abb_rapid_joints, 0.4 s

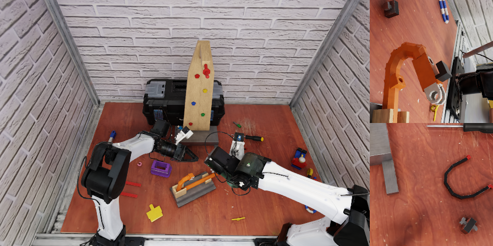R joints 57 82 69 -60 45 59, 265 -128 198, 70 -21 -69, -21 -97 8, 11. L joints -21 109 69 -26 70 -4, 302 21 133, -21 -93 -30, -40 -20 89, 36. Camera -116 65 887, 63 -1 -78, 1 -100 1
T_ROB_R: MoveAbsJ [56.6,81.5,69.0,-59.7,44.9,58.9], vmax, fine, tool0;
T_ROB_R: g_MoveTo 11.5;
T_ROB_L: MoveAbsJ [-20.5,108.9,68.6,-26.5,70.2,-3.7], vmax, fine, tool0;
T_ROB_L: g_MoveTo 36.0;

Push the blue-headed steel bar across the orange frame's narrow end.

T_ROB_R: MoveAbsJ [54.8,85.1,72.2,-60.1,46.1,71.3], vmax, fine, tool0;
T_ROB_R: g_MoveTo 6.8;
